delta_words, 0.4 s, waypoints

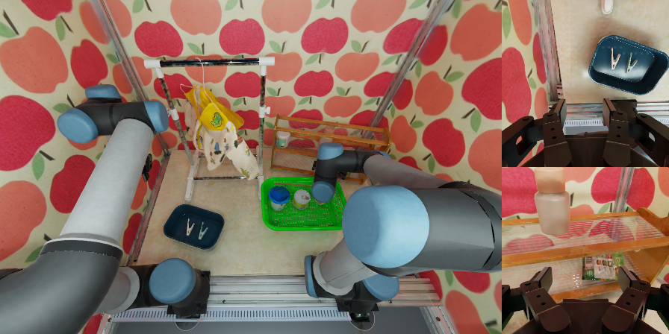R 352 705 604, 42 44 79, 89 -4 -45, 77. L -404 560 435, 1 97 -26, 100 0 1, 44. Camera 893, -1 76 65, 100 2 0

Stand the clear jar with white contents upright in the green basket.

R left 15 up 26 away 39 tipaway 9 ccw 14 tipright 1 open 1 L right 0 open 1
